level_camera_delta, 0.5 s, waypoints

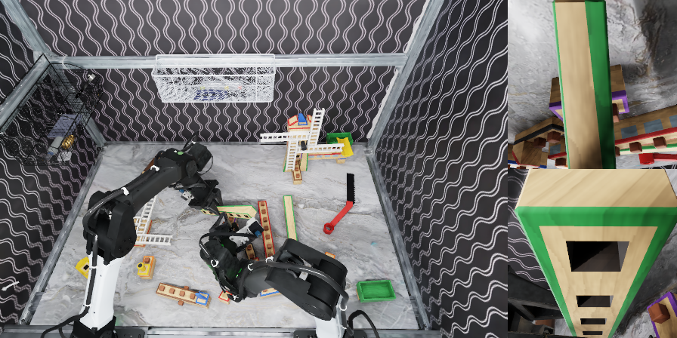R -89 800 421, -4 22 98, 49 86 -17, 57. L -125 816 474, 49 85 -17, 40 -5 91, 22. Camera 914, -1 79 62, 100 1 0

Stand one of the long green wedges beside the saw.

R498504522500499500501 L500500500500500500478
